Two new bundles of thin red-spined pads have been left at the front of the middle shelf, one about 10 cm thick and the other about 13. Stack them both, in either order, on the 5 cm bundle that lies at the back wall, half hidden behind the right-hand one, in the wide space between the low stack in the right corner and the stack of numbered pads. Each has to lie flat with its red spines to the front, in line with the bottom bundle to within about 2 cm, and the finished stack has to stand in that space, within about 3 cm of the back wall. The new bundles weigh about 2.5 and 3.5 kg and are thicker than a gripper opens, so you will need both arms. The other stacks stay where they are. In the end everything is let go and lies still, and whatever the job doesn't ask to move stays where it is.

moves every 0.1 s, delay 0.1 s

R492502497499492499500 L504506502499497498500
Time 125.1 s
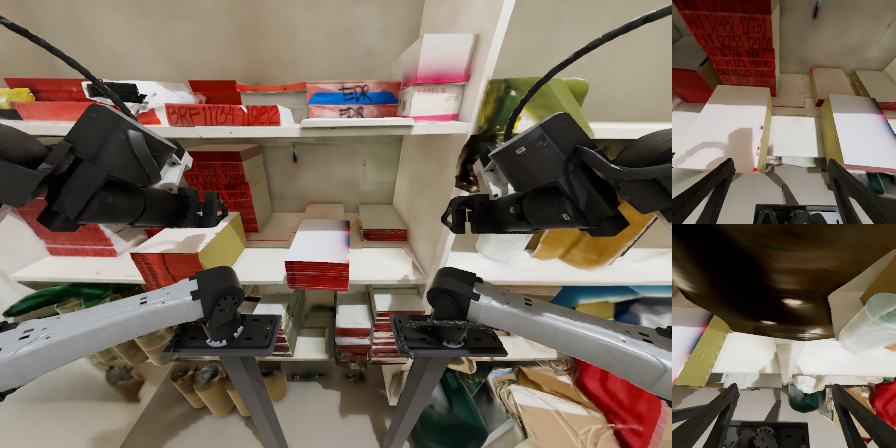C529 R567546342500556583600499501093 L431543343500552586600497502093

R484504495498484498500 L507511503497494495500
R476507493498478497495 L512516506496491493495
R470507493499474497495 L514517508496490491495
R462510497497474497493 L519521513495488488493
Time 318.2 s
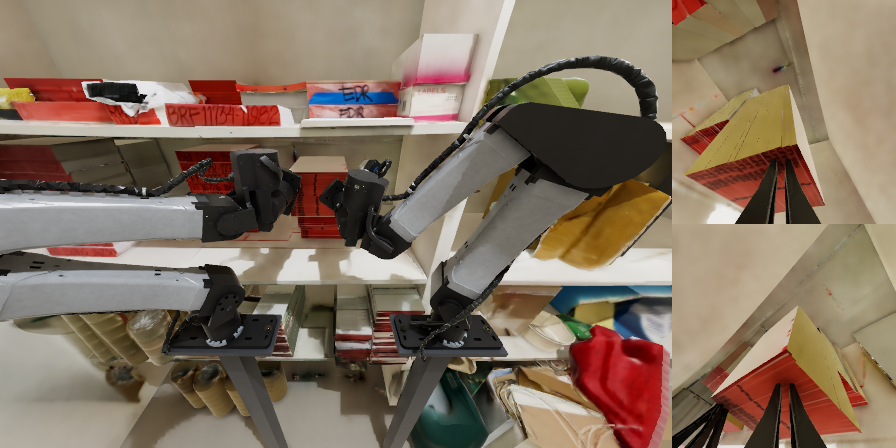C529 R501539380485489598572567518010 L471536381506503600537407500010

R496498508 L505501503499503498500
R497498507 L504501502
R497498507 L504501502
R496498507 L504501502
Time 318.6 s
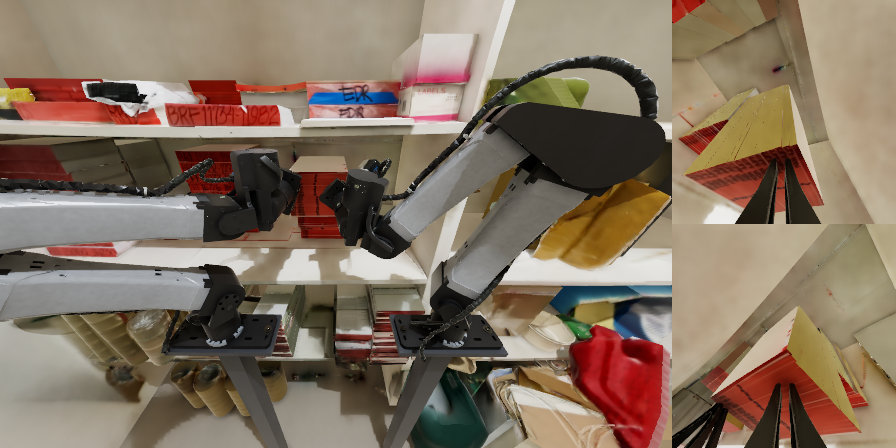C529 R501539380485489598572567519010 L472536381507503600536407500010

R496498507 L504501502
R497497507 L504501502
R497497506 L504501501
R497498506 L504501501
R497498506 L504501501
R497498506 L504501501
R497497506 L504501501
R497498508499502499500 L505499503501502499500
R498499510499502498500 L505496505502502497500
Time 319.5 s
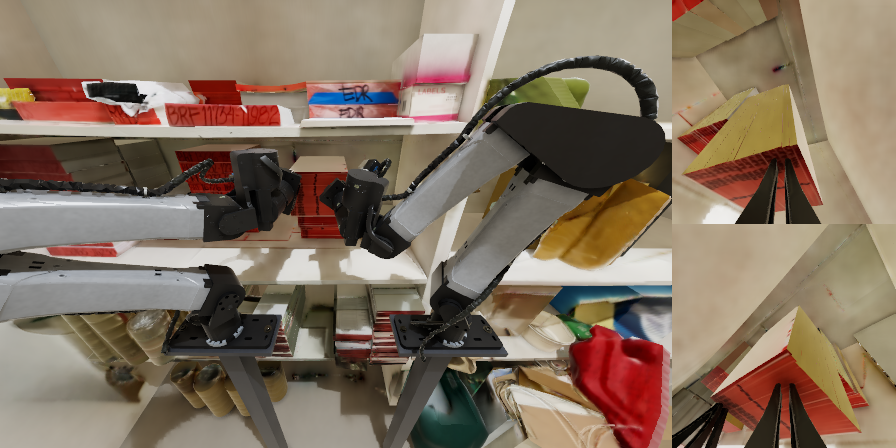C529 R500539380485489598572567518010 L471536381507503600535406500010

R498499514498503498500 L505495509504501496500
R499500516498504497500 L505494510505502495500
R500500518498504497500 L506493512506502494500
R501501518498505497500 L506493512507502494500
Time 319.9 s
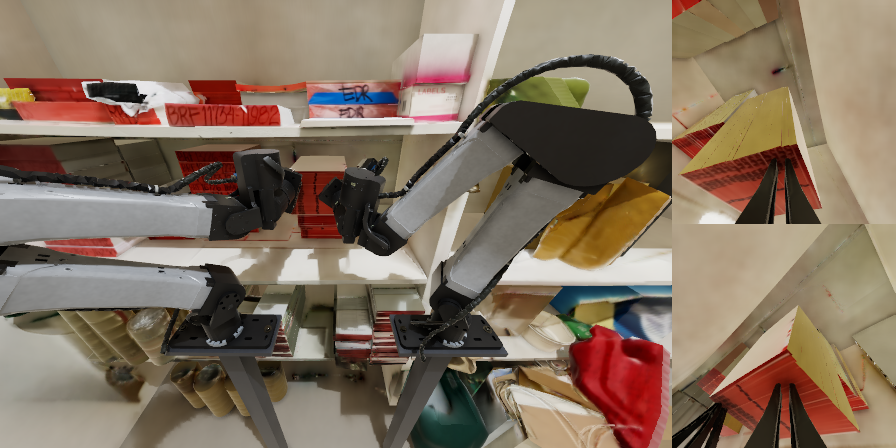C529 R500539383487490599574566516010 L471536384504500600532405498010

R502501519498505497500 L506492513507502494500
R502502519498505497500 L506492512507503494500
R503502520498505497500 L506492512507504495500
R504502520498506497500 L506491511507504495500
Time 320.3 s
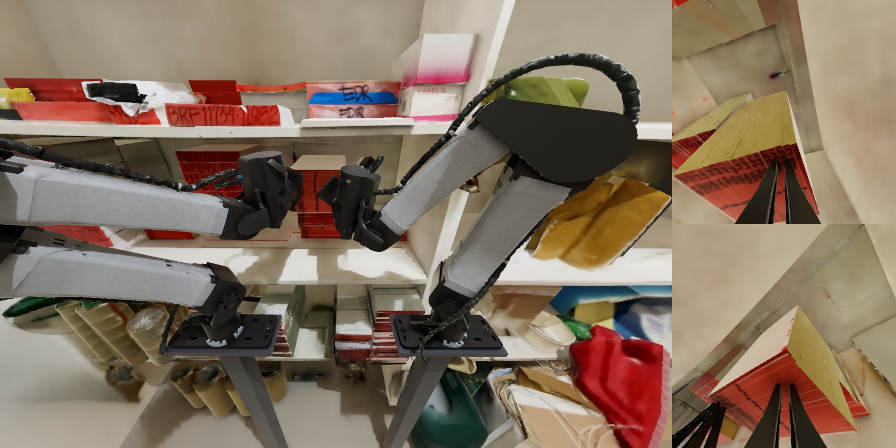C529 R500539387489491599575565514010 L471536389502495600529404495010

R505503521497506497500 L506491511507504495500
R505503520497506497500 L505491511507503495500
R505503520497506497500 L504490511508503495500
R505503520497506498500 L503490511508503495500
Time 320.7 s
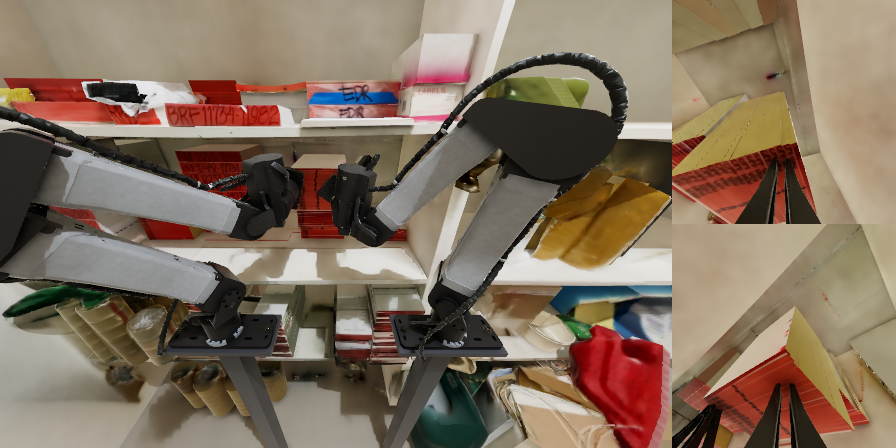C529 R501540390492492599576564512010 L471536392502492600526404492010

R505504521497505498500 L504490511507503496500
R505503521498505498500 L504491511506503497500
R504503521498505497500 L504490511505503497500
R504503521498505497500 L504490512505503498500
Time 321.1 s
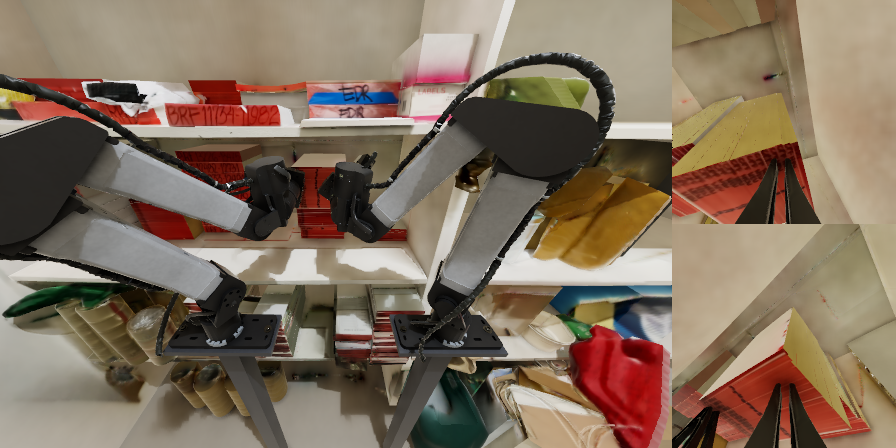C529 R501540395495492600577563509010 L471536396502488599524404488009

R504503521497505497500 L504492513504502498500
R504502522497505497500 L505492514503502499500
R504502522497504497500 L505492515503502499500
R503502522498504497500 L504491515503502499500
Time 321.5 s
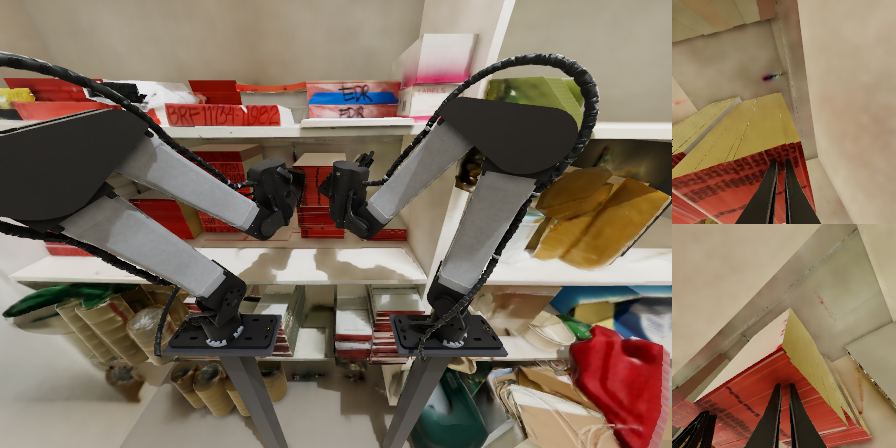C529 R501541398498493600578562506010 L471537399502488599524404487009

R503502522498504498500 L504491515503502498500
R502502522498503498500 L504490515503502498500
R502501521498503498500 L504490514503502498500
R502501519498502498500 L504490513503502499500
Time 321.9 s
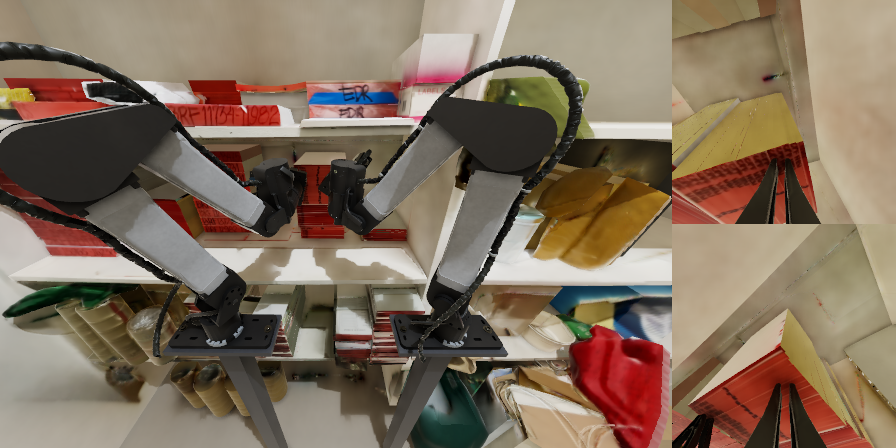C529 R502541402500494600579562504010 L471538403502487599524404487009

R502501517498502498500 L504491511503501499500
R502501516498502498500 L504491510503501499500
R502501513 L504491507
R502501512 L503490506
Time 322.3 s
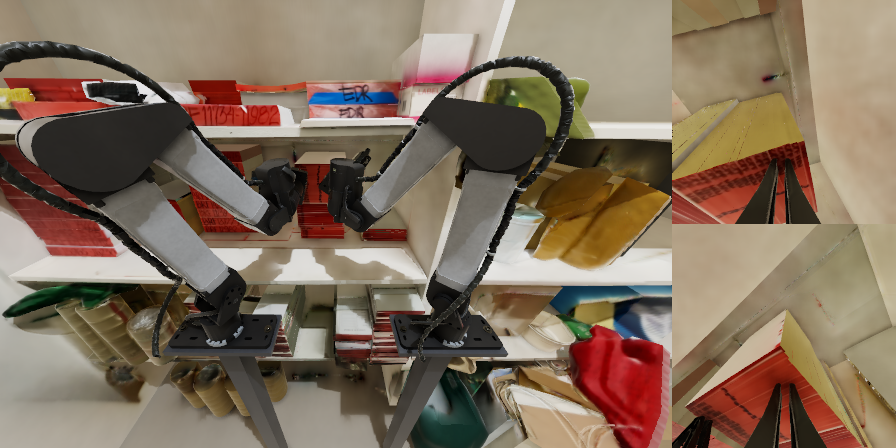C529 R502541404501494600579561503010 L472538405502486599524404486009

R502501510 L503491505
R502500510 L503490505
R502501510 L503491504
R502501510 L503491504
R502501510 L503491504
R502501510 L503491504
R502501510 L503491504
R502501510 L503491504
R501501510 L503491504
R502501510 L503491504
R502501510 L503491504
R502501505498500499500 L503493499500502500500
R502501500498499498500 L502495495499502501500
R503501490498497498505 L502499486497503503505
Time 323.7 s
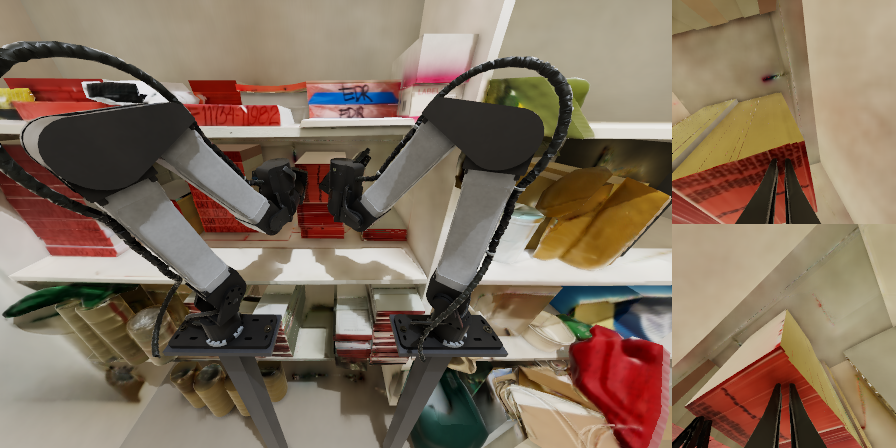C529 R502541404501494600579561503010 L471538405502487599524404487009

R504502481498494498505 L501502477495504504505
R504500472498492498518 L501506470494505505518
R500495469500490500516 L502513468492505507516
R497494468500488501524 L503519470490505509524
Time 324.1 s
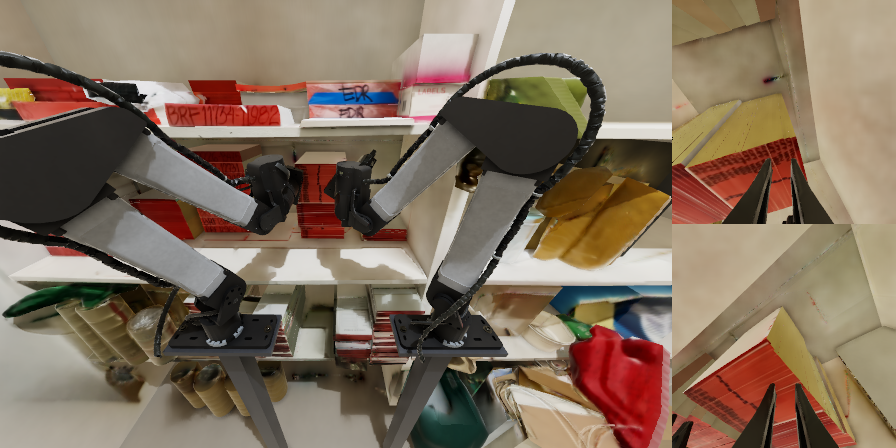C529 R506542397495496600580559506033 L470537397505491599526404490033

R496497470500487500516 L502522471489505510515
R497499471500487500524 L500522472489505511523
R497499471500487501516 L500523472489505511516
R496500473501487501519 L500524474490505511519
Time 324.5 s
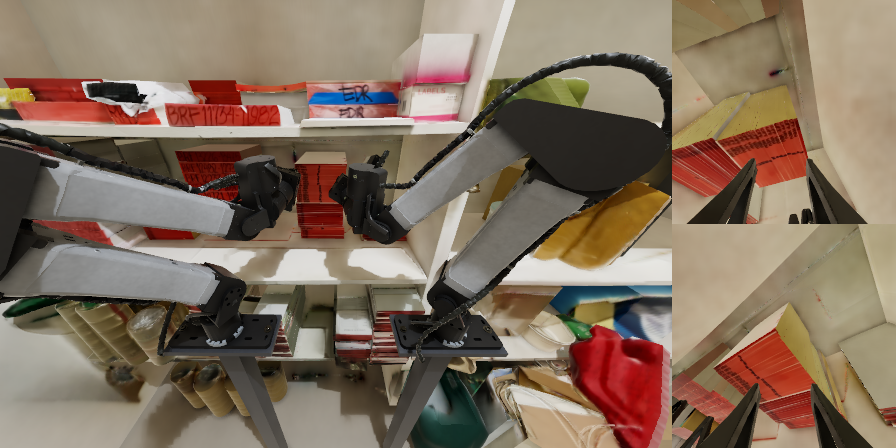C529 R507542389486496599580559514059 L469538390509497600530405494059

R496500475501488501511 L500525476490505511511
R495500481501490501506 L500523481492504510506
R495499484500491501500 L501519485493503509500
R494498490500494501500 L502515490495503507500
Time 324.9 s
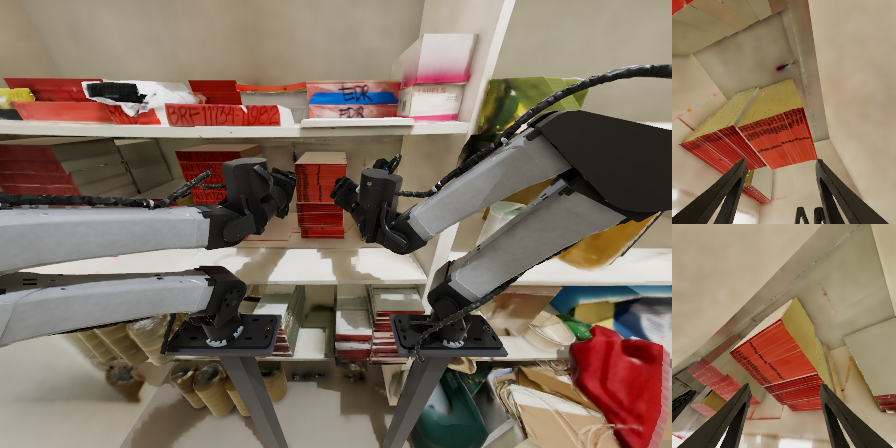C529 R507543383478495597578560521070 L468541384513503599535406498069

R494498493500495501500 L503513494496502506500
R494499495500496500500 L503507496499502504500
R495500496500497500500 L503503496
R495500496500497500500 L503502496
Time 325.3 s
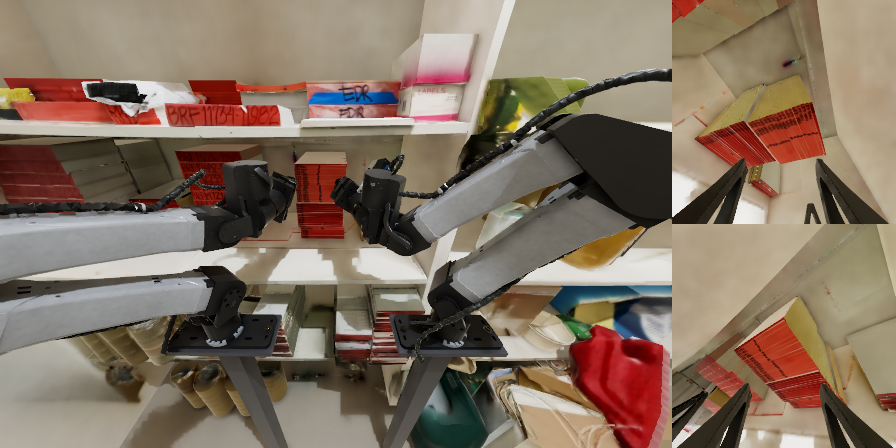C529 R507542382477494597577560522070 L468544383513507599538408502069

R495499496500497501500 L503502496
R496499497 L503501497
R498499498 L502499498
hold
